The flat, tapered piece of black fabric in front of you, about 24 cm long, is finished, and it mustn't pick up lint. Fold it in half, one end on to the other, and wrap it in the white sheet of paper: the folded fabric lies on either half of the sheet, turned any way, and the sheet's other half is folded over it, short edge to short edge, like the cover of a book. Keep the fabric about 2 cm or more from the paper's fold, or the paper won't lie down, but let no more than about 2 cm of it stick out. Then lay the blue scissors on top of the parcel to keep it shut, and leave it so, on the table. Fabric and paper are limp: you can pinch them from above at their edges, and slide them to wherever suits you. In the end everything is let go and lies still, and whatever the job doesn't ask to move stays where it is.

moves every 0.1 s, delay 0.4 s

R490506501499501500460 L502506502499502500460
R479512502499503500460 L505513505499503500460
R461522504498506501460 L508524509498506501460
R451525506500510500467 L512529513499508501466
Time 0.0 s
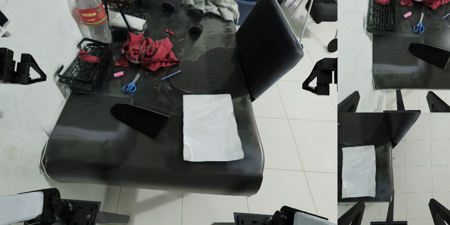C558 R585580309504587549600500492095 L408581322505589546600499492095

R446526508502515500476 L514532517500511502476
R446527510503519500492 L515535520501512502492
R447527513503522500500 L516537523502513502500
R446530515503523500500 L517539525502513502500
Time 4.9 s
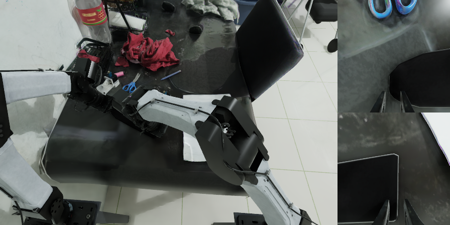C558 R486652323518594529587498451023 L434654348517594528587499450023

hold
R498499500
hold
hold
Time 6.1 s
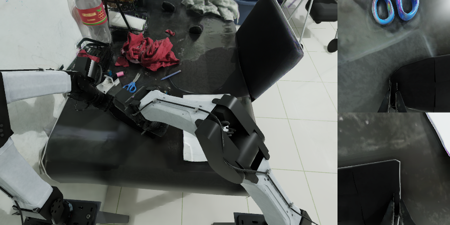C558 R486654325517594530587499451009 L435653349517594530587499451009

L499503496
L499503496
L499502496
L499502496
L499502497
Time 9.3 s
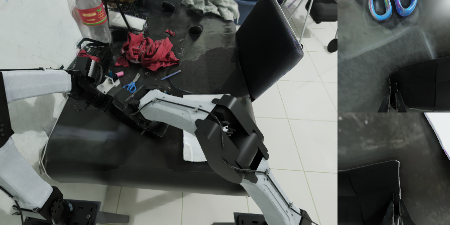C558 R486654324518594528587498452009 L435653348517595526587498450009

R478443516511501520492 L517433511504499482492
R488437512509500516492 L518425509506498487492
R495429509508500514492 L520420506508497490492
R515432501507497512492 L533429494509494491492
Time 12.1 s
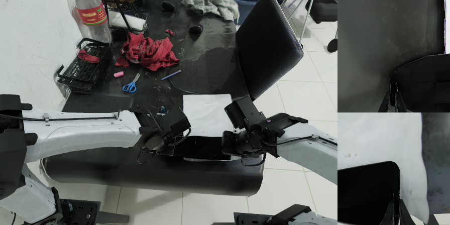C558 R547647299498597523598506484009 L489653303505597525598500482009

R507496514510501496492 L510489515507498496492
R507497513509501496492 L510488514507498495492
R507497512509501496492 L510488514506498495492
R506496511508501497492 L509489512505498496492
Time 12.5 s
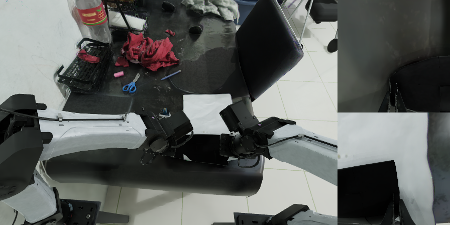C558 R547651300501597524599503485009 L489655304503596527598502482009

R504496509507501498492 L508490509504499497492
R501495507505500499492 L506493505503499497492
R499495504503500500492 L504496503
R498497502 L502497502
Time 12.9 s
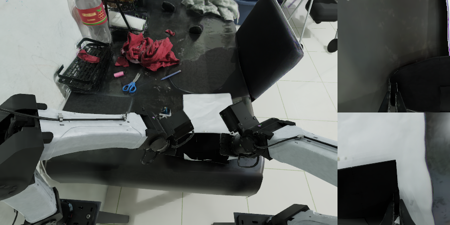C558 R548651301503596528599501485009 L491654306504595530598502482009

R498498501 L502498500
R498499501 L502498500
R498499500 L502498499
R498499500 L501498500
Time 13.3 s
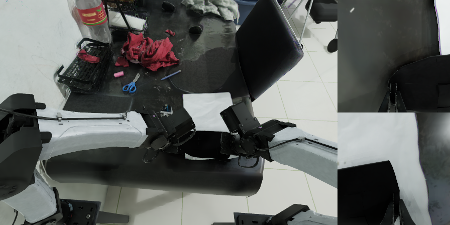C558 R549651303506595532599499484009 L492653307505594533599501483009

R498499500 L501498500
R498499500 L501498500
R498499500 L501498500
R498499500 L501498500
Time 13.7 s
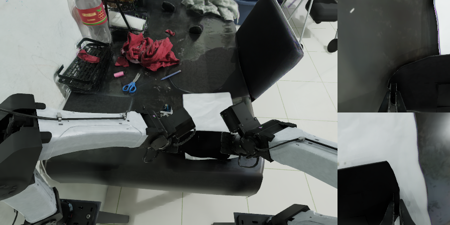C558 R549651303506594532599499484009 L492653307505594533599500483009

hold
L501499499
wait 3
R498499501
R498499501
R498499501
R498499501
hold
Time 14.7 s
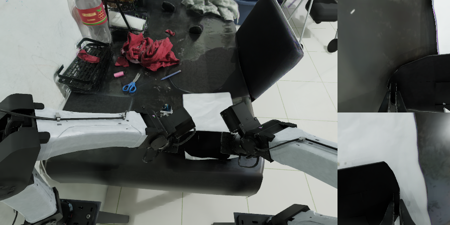C558 R549650303506594532599499484009 L492652307506594533599500483009

hold
hold
hold
hold
hold
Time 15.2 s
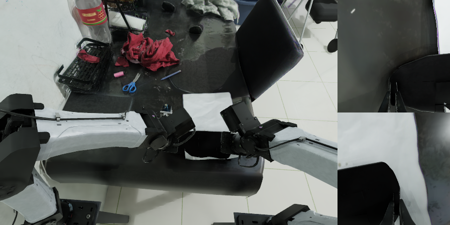C558 R549650303506594533599499484009 L492652307506594533599500483009

hold
hold
hold
hold
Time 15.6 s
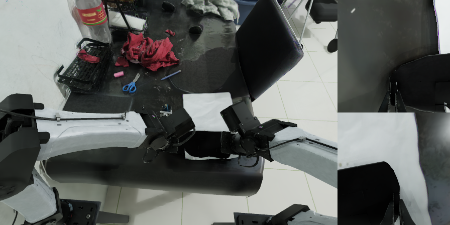C558 R549650303506594533599500484009 L492652307506594533599500483009

hold
hold
hold
hold
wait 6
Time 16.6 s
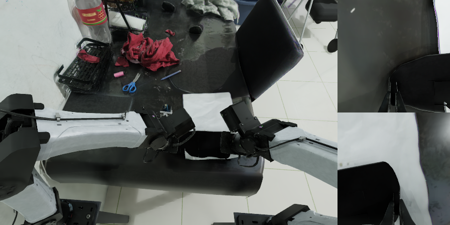C558 R549650303505594533599500484009 L492652307506594533599500483009

hold
R500501504 L500500505
R501502509 L499500509
R501502508 L499500508
R501503505 L500499507
R501503503 L502499505
R501503502 L503499504
R501503502 L502499504
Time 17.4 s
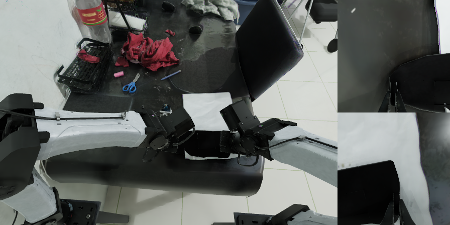C558 R548650304505594533599500484009 L491653308506594533599500484009

R501503502 L502499504
R501502502 L502499504
R501501503 L502499504
R501500503 L502499504
R501500503 L502500503
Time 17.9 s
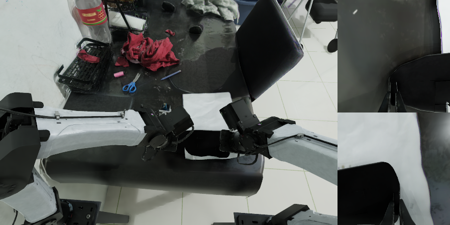C558 R548650304505595532599500484009 L491653308506594532599500484009

L501501502
hold
hold
hold
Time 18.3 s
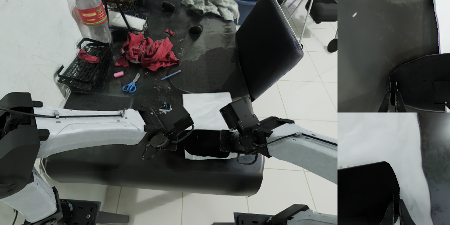C558 R549651305505595532599500484009 L492652309506594533599499483009

hold
L500502500
hold
hold
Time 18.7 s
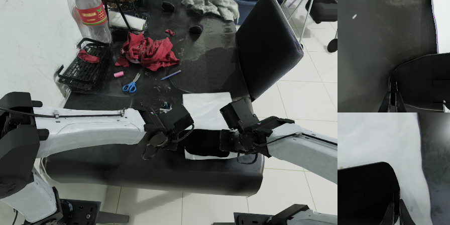C558 R549651305505595532599500485009 L492652309507594533598499483009

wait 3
R500500500500500500514 L500500500500500500538
R500500500500500500514 L500500500500500500538
R500500500500500500512 L500500500500500500527
hold
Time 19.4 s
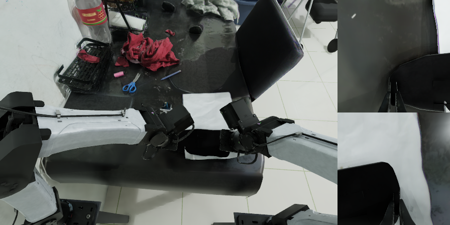C558 R549651305505595532599500485009 L492652309506594533598499483009

hold
hold
hold
R499489500 L497487502
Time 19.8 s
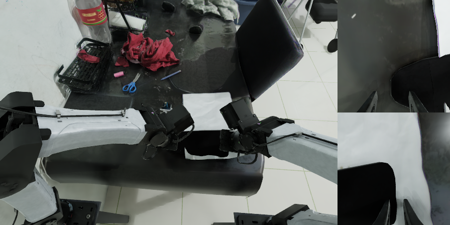C558 R549651305505595532599500485022 L492652309506594533598499483046

R497479500 L495474503
R490468499 L485462510500502501500
R485462495 L475454514500504502500
R477469490497501499500 L465459527499505502500
R473478486495503498500 L463469537499507501500
R465493484494504498500 L460482547497509501500
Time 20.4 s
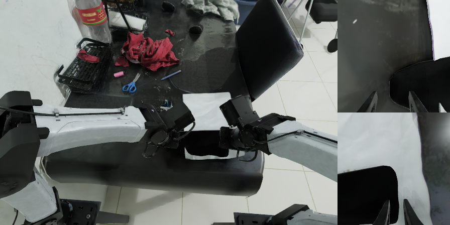C558 R548647307504594534599501485022 L493650311507594533599499483046

R458503484493505497500 L459489552497511502500
R452508485493506497500 L463490557497513501500
R450507488495507497500 L465496557496514501500
R449504490496508497500 L466501555495515501500
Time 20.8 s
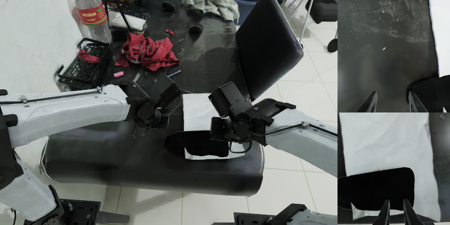C558 R537636309501593536599504489022 L483640324506593536599500485046

R450504490496508497500 L467501554494515501500
R454506490496507496500 L472503550495515500500
R459509490496507496500 L476506546495514500500
R468514490497506495500 L483516537494512499500
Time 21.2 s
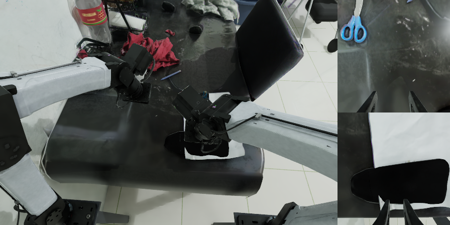C558 R518638308501595532599503490022 L468636348506593537598501482046

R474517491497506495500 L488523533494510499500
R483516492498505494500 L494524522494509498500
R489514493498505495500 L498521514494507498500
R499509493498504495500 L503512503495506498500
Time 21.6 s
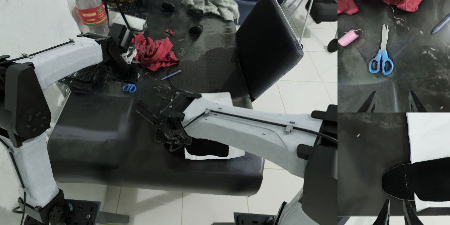C558 R498639308500595531599504488022 L456636370506593537597503476046

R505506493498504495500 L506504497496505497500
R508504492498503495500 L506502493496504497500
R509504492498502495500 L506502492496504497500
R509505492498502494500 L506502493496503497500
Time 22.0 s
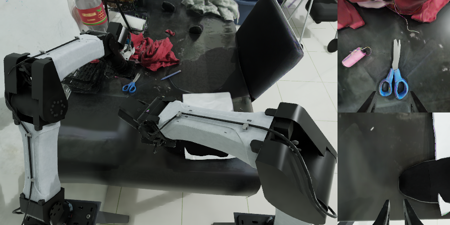C558 R488643308501595530599503486022 L452643381507594535596504472046

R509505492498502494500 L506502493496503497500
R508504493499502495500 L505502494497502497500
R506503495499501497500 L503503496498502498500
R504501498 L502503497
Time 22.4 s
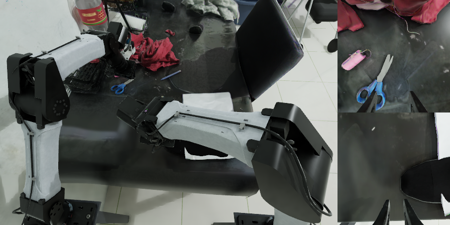C558 R488643308501595530599504485022 L452643381507594534595503470046

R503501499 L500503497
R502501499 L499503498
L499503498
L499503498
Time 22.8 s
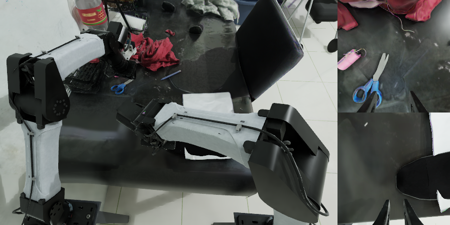C558 R489644306505596528599500483022 L453643380510594532595500468046

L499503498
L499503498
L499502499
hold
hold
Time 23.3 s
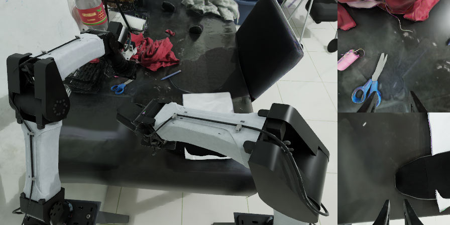C558 R490644306506596528599499483022 L453643380511594532595500467046

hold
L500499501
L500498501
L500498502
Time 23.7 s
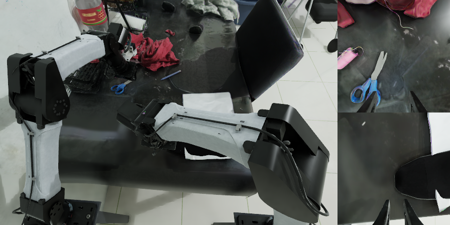C558 R490644306506596528599499483022 L453644379511595531595500467046

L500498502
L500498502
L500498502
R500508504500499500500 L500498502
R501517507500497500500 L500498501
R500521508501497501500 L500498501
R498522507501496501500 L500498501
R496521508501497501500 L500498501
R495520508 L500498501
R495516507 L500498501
